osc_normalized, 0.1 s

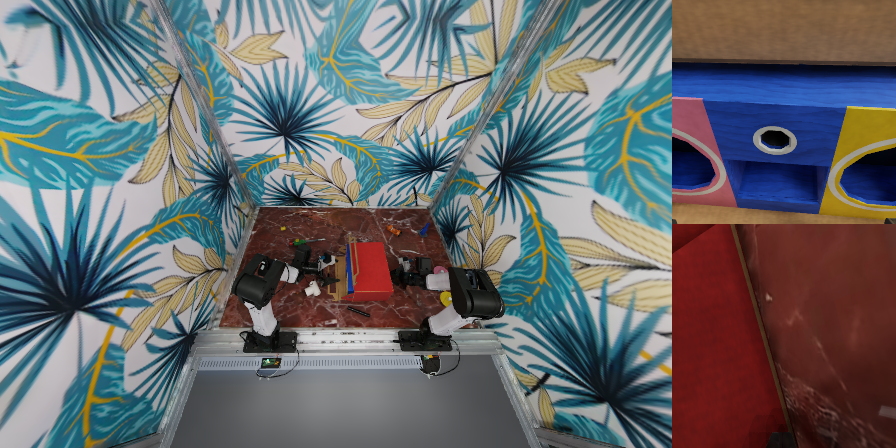R 274 -199 18, 38 73 -57, -27 -50 -82, 0. L 272 44 77, 5 -95 -30, -100 -6 1, 92. Camera -105 62 890, 63 -2 -78, -1 -100 2

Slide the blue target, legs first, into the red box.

[0.000, 0.000, 0.000, 0.000, 0.000, 0.000, 1.00, 0.001, 0.001, -0.004, -0.007, 0.002, 0.001, -1.00]
